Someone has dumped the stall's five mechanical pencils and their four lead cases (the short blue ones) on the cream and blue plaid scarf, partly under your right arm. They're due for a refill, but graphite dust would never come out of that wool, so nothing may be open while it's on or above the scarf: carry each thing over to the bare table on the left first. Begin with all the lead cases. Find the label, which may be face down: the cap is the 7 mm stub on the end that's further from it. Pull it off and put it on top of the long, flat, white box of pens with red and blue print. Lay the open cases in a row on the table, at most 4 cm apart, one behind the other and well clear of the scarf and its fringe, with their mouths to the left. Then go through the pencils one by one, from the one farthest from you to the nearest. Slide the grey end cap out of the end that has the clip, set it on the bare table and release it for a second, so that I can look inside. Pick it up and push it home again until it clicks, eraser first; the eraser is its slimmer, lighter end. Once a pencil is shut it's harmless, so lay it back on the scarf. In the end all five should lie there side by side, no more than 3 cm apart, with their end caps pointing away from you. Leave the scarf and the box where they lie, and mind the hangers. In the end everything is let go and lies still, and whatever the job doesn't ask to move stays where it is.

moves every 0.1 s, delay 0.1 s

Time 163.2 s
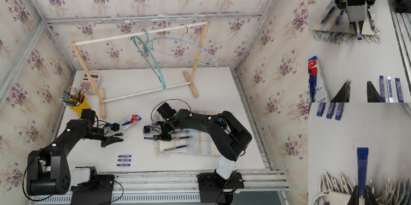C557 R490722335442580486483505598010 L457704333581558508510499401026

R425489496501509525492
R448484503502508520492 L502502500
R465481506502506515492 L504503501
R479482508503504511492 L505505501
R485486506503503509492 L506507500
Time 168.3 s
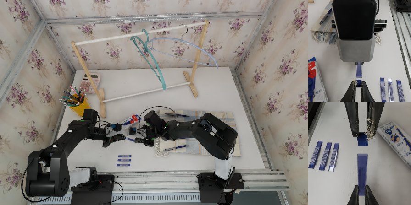C557 R471720334425566493491501600010 L459705333581558508510500400010

R502502488500501492492 L495506513499494501500
R504504475501503484492 L490513525499487504500
R503506467501504474492 L483522542498477507500
R500507466502505467492 L478531553497471510500
R495510482502507459492 L475537556495468511500
R495518494502508451492 L473538557494466511500
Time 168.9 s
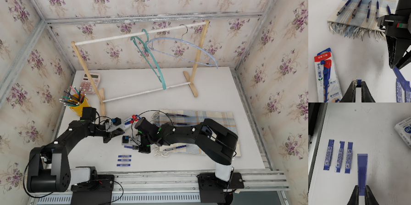C557 R466716323442581496491498600010 L454711346573564523531499405010

R501531500500508445492 L478533543497474508500
R513540498499508441492 L484529530499481506500
R527541493498506449492 L490525516500488504500
R534537490498505459492 L493522509500492503500
R539531489498503470492 L495516505500495502500
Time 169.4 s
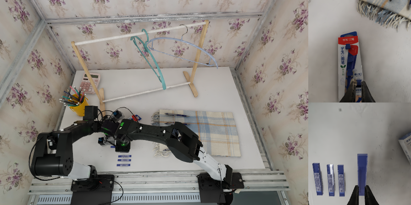C557 R455723326484599501497498600010 L450720356563569535550499413010

R532525492498502479492 L497512503500496502500
R522519494498501486492 L497510501500497502500
R515515495499501490492 L497510500499497502500
R512514495499501491492 L497510498498497501500
R510514495499501492492 L498510498498497501500
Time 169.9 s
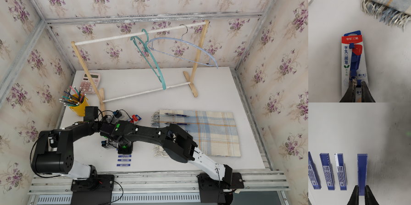C557 R460725325495600501499499600010 L449721357562569537551500414010

R510514495498500492492 L498509498
R509514495498500492492 L498505500
R509512495499500493492 L499501501
R507507496499500495492
R503501497
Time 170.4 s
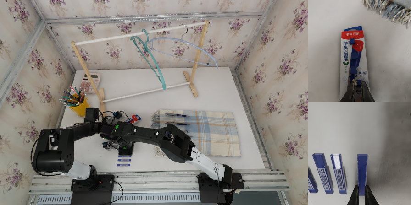C557 R462729324502600499499501600010 L449723357561570538553499415010

hold
hold
hold
hold
hold
hold
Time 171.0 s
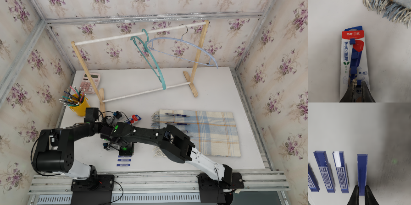C557 R463729323503600499499501600010 L449723357561570538553499415010

hold
hold
R500500501500500501514 L500500500500501500514
R500500501500500501509 L500500500500501500510
R500500500500500501506 L501500499500501500506
hold
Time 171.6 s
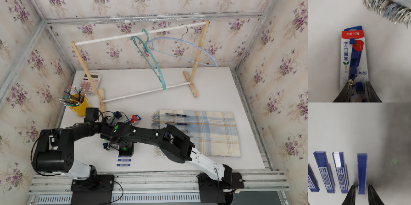C557 R463729324502600499499501600018 L449723357561570537553499415020

hold
hold
hold
R506483503 L497491499
R512468506 L494483497
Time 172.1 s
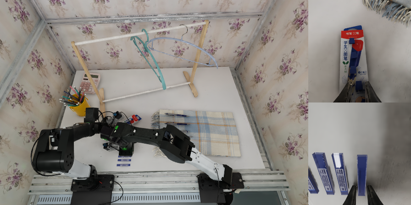C557 R463729324502600499499501600018 L449723356561570537553498415021

R536462515500500508500 L492481489502500499500
R558458522501500517500 L492481485504500498500
R574460531501499527500 L495491476503500496500
R562464539503498537500 L497503467501500495500
R551472540504496541500 L498508464500501495500
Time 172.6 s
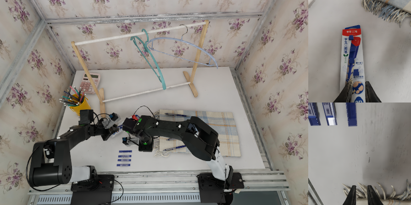C557 R494720329492600496505504600018 L445720350561569540555500416021

R550478537504494541500 L498506468502501495500
R550480539505493540500 L498504471504501495500
R551479542506492540500 L499504470505501495500
R547481550508493538505 L499505469504501495500
R545485555509494536505 L500505469504502494500
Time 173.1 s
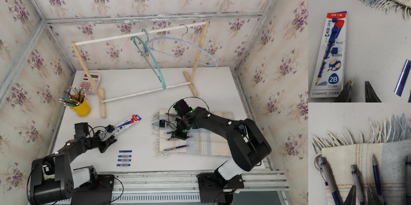C557 R525718345453588500513507599020 L442724337562566542557499418020

R541490560509495533508 L501502479503502495500
R539496563509496530505 L504499487502503496500
R529493559510496526506 L505496495502503497500
R522489550510497523500 L504496498502502497500
R507486527508496517500 L503497498501501498500
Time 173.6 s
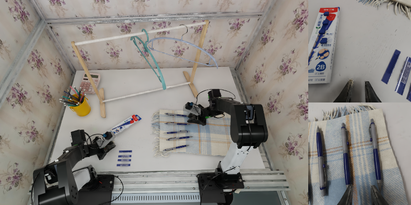C557 R546720370430570511518504598030 L442725332564564543556500417020

R498487511505496512500 L503497499
R493488501503496508500 L503498499
R493490500501497507500 L502499499
R494491500501497506500 L502500498
R494491501500498506500
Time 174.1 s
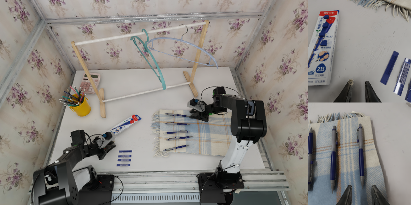C557 R547719372425565512516501599030 L442724332565562543555500417020

R496493502500498504500
R497496502500499503500
hold
hold
hold
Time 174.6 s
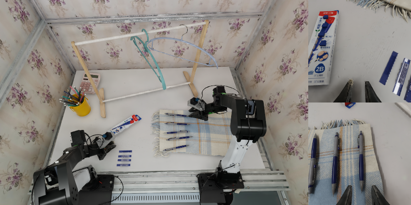C557 R545717373422562511514501599030 L443724331565562543555500417020

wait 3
R498502500
R496504500
R494504500
R492506501
R491507500
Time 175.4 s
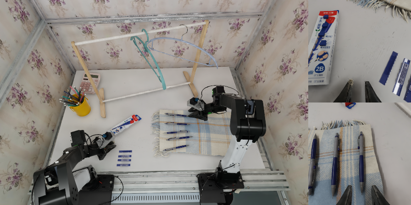C557 R544717373422562511513500599030 L443724331565562543556499417020

R492508500
R492508499
R492508500
R493508500
R493508501499500499500
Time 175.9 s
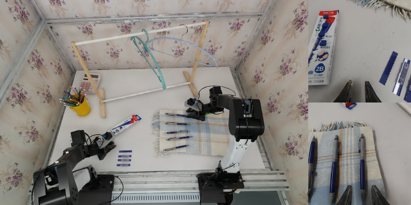C557 R541719373422561510513501599030 L443724331565562543556499417020

R493508501
R493507501
R492506502
R492506502
R493507502
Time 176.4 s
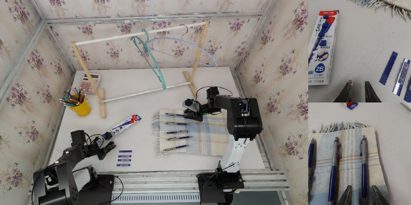C557 R538720373421561509512501599030 L443724331565562543556499417020

R497510500
R501511500
R503512499
R504513499
R505512500
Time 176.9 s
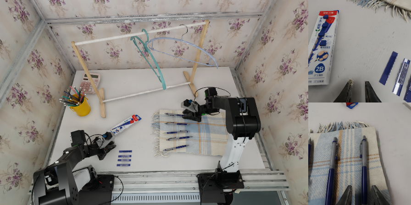C557 R537722373421561508512502599030 L443724331565562543556499417020

R505512500
R506512500
R506512500
R507512501
R507514500
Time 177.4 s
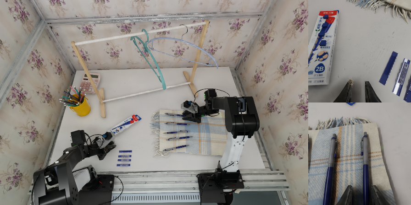C557 R537725373421560507512503599030 L443724331565562543556499417020

R508516500501501497500
R509517500501501497500
R500500500500500500500
hold
hold
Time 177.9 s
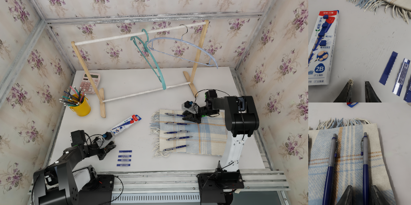C557 R537725373419558507511503599030 L443724331565562543556499417020

R502501502
R502501502501501499470
R502501502501501499470
R502502500500501498489
R502502500500501498493
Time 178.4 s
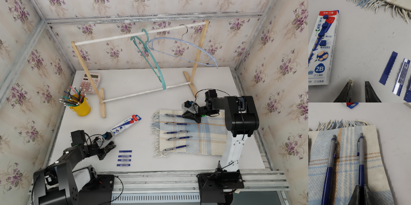C557 R537725373419557508511503599008 L443724331565562543556499417020

R502502500500501498493
R502502500500500499493
R502492499
R502481498
R501472497
R500463497
R499468500
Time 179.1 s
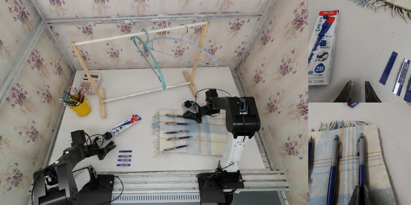C557 R538721372420560507512504599008 L443724331565562543556499417020

R498477501
R498486501
R498489501
R487488489
R475488476
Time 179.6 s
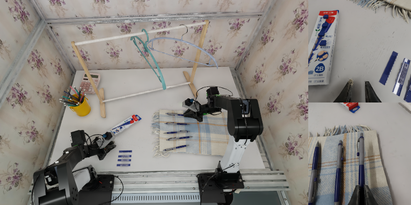C557 R538718372421560507512504599008 L443724331565562543556499417020

R455488456502498502493
R441490447502498502493
R429493457503492500493
R422496473504487499493
R415502496505478498493
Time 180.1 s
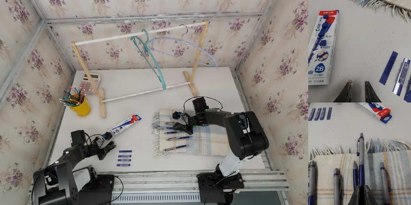C557 R515717348422562496499505600008 L443724331565562543556499417020

R412508508504471496493
R412513516504466495493
R416516509504462494493
R436521494502467494493
R455526483500474494493
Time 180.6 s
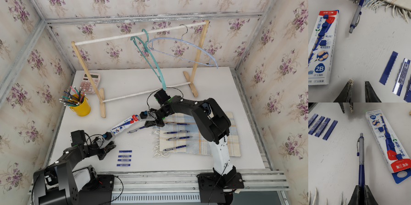C557 R476720357432567471458497591008 L443724331565562543556499417020

R481528478497484494493
R493527482497491496493
R499522489498495498493
R500519494499497499493
R500519494499497499493
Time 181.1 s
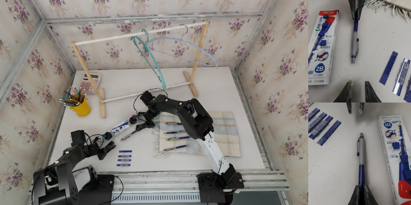C557 R471725352439569462447500585008 L443724331565562543556499417020

R500519494498498499493
R501519493498498498493
R501519493498498498493
R501519493498498498493
R501518493498498498493
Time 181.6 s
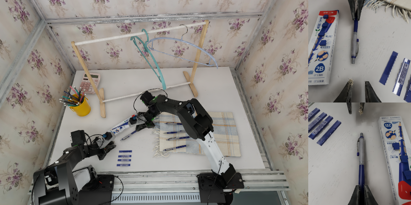C557 R471726352438569462447499585008 L443724331565562543556499417020

R502517494498498497493
R503515495499499496493
R504514495499499496493
R504513496500499495493
R504513496500499495493
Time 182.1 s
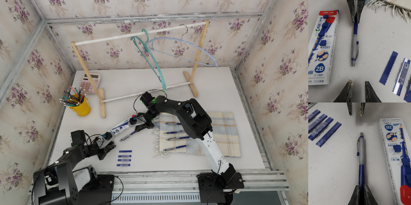C557 R470727352437566460446499584008 L443724331565562543556499417020

R505512496500500495493
R505511496500500495493
R505511496500500495493
R505511496500500495493 L502500502
R505511496500500495493 L504501504
R505511497500500495493 L504501505500501499500
R505511497500500495493 L504501505
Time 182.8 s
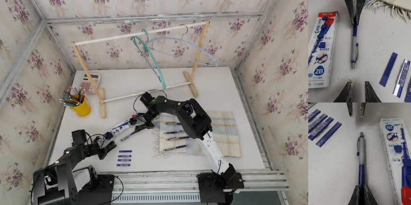C557 R470727351437566460446499584008 L444724332566562543554501416020

R505511497500500495493 L505502506
R505511497500500495493 L505500506
R505511497500500495493 L504502506
R505511497500500495493 L504503506
R505511497500500495493 L504503505
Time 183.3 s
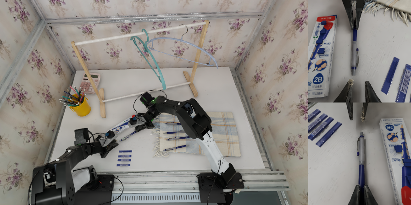C557 R470727351437566460446499584008 L446724334567561542553500415020

R505511497500500495493 L504502506499499500500
R505510497500500495493 L504502507
R505510497500500495493 L503502506
R505510497500500495493 L504501507
R505510497500500495493 L504501508
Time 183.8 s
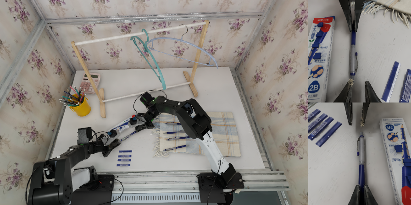C557 R470727351437566460446499584008 L448725335567562541552500415020

R505510497500500495493 L504502507
R505510497500500495493 L501502506
R505510497500500495493 L499501504
R505510497500500495493 L499503503
R505510497500500495493 L499504502
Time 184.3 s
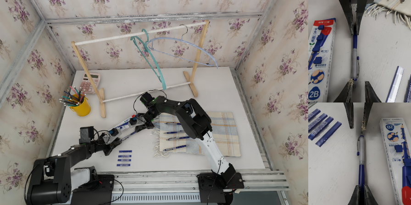C557 R470727351437566460446499584008 L449725337567562542553500415020

R505510497500500495493 L499506501
R505510497500500495493 L499506501
R505510497500500495493 L499506501
R505510497500500495493 L499506502
R505510497500500495493 L499506502
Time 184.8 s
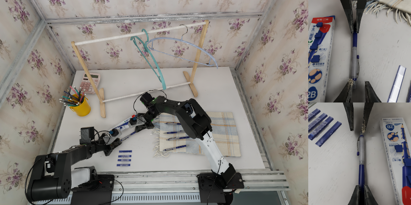C557 R470727351437566460446499584008 L449727336567562541553499415020

R505509497500500495493 L499506502
R505509497500500495493 L499506501
R505509497500500495493 L499506501
R505509497500500495493 L499506501
R505509497500500495493 L499506501
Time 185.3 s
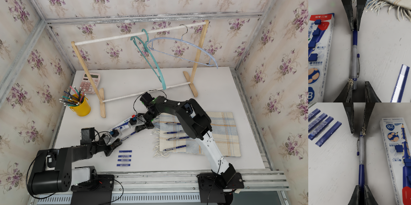C557 R470727351437566460446499584008 L449728337567562542553500415020

R505509498500500495493 L499507501
R505509498500500495493 L500500500500500500500
R505509498500500495493 L500500500500500500500
R505509497500500496493
R505508498500500496493
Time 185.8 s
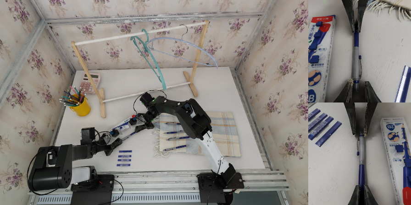C557 R470728351437566460446499584008 L450728338567561542553501415020

R505508498500500495493
R505508497500500496493 L499501500
R505508498500500496493 L498500500498499501500
R505508497500500495493 L497500501497498501500
R505508498500500496493 L496499502497498501500
R505508498500500496493 L496499502498498501500
R505508498500500496493 L497499503
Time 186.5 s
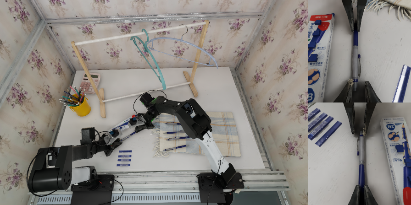C557 R470728351437566460446499584008 L449728337567562541553499415020

R505508498500500496493 L497499503
R505508498500500496493 L497499503
R505508498500500496493 L498499503
R505508498500500496493 L498499503
R505508498500500496493 L498499503
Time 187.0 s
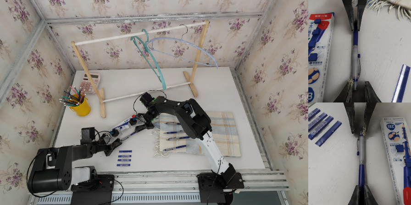C557 R470728351437566460446499584008 L449728337567562541553499415020

R505508498500500496493 L498499503
R505508498500500496493 L498499503
R505508498500500496493 L499499502
R505507498500500496493
R505507498500500496493
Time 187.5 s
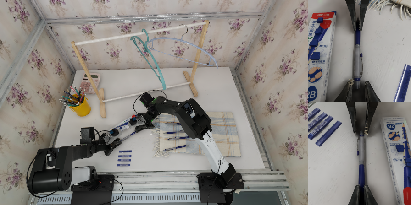C557 R470728351437567460446499584008 L449728337566563542554499416020

R505507498500500496493
R505507498500500496493 L500499502
R505507498500500496493 L500498503
R505507498500500496493 L500498502
R505507498500500496493
R505507498500500496493
R505507498500500496493
R505507498500500496493 L501500499499501499495
R505507498500500496493 L501500499499501499495
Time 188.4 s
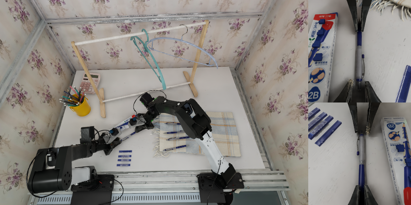C557 R470728351437567460446499584008 L448728338566563542554499416019

R505507498500500496493 L501500500500501499493
R505507498500500496493 L501500499500501499493
R505507498500500496493 L501501499500501499494
R505507498500500496493 L502500499500501499495
R505507498500500496493 L501500500501501500495
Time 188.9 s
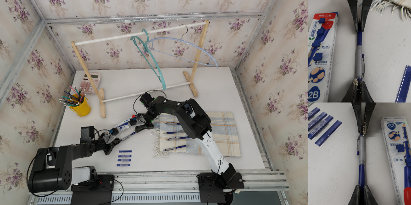C557 R470728351437567460446499584008 L449728338566563541554498416006

R505507498500500496493 L500499500501500500495
R505507498500500496493 L500499500501500500495
R505506498500500496493
R505506498500500496493 L497500498501500500506
R505506498500500496493 L493500495
R505506498500500496493 L493500496
R505506498500500496493 L493501495
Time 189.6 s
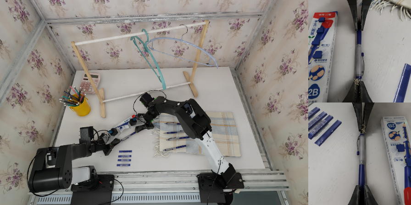C557 R470728351437567460446499584008 L447728337567562541554497416005

R505506498500500496493 L493501495
R505506498500500496493 L493501495
R505506498499500496493 L493501494
R505506498499500496493 L492501494
R505506498499500496493 L493501493
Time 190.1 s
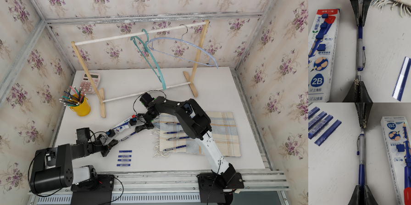C557 R470728351438567460445499584008 L444728336566562543555499417005

R505506498499500496493 L497500493
R505506497499500496493 L500500493
R505506498499501496493 L501500494
R505506498499501496493 L501500495
R505506498499501496493 L501500496
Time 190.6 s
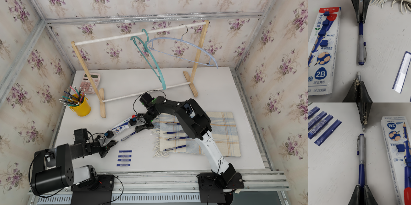C557 R470728351438567460445499584008 L443728335566562543554501416005

R505506498499501496493 L501500497
R505506498499500496493 L501500498
R505506498499501496493
R505506498499501496493
R505506498499501496493
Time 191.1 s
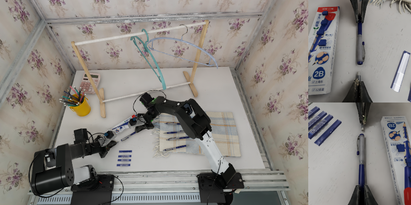C557 R470728351438567460445499584008 L443728335566562542554500416005

R505506497499500496493
R505506497499501496493
R505506498500501495493 L500500500500501500515
R505506498501501494493 L499500500500501500515
R505506498501501494493 L499500500500500500510
